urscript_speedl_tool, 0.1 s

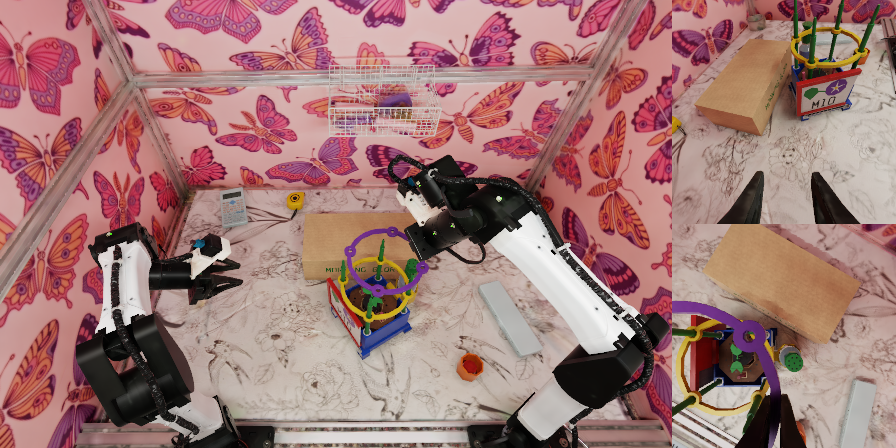R 153 592 437, -22 89 41, 88 0 48, 8. L -217 645 400, 83 48 29, 29 8 -95, 35. Camera 880, -1 77 64, 100 1 0

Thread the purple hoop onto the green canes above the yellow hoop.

speedl(in_tool([0.002, -0.009, 0.049, -0.01, 0.03, -0.03]), a=5) # right
rq_move(255) # right
speedl(in_tool([0.000, 0.000, 0.000, 0.00, 0.00, 0.00]), a=5) # left
rq_move(161) # left
